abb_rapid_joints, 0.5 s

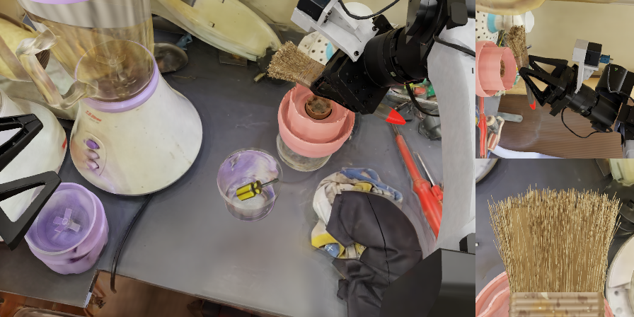R joints -1 126 125 -69 -31 -60, 498 -65 184, 31 51 -80, 89 -46 5, 40. L joints 48 75 67 -63 79 -16, 283 205 298, 77 -61 -18, 10 -16 98, 94. Camera 123 -1 666, 45 6 -89, 14 -99 0
T_ROB_R: MoveAbsJ [-1.4,125.8,125.2,-69.3,-31.0,-59.8], vmax, fine, tool0;
T_ROB_R: g_MoveTo 39.9;
T_ROB_L: MoveAbsJ [47.9,75.0,67.4,-63.1,79.1,-16.1], vmax, fine, tool0;
T_ROB_L: g_MoveTo 93.9;

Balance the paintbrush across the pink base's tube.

T_ROB_R: MoveAbsJ [-1.5,126.1,122.2,-67.7,-32.3,-59.6], vmax, fine, tool0;
T_ROB_R: g_MoveTo 0.0;
T_ROB_L: g_MoveTo 94.6;
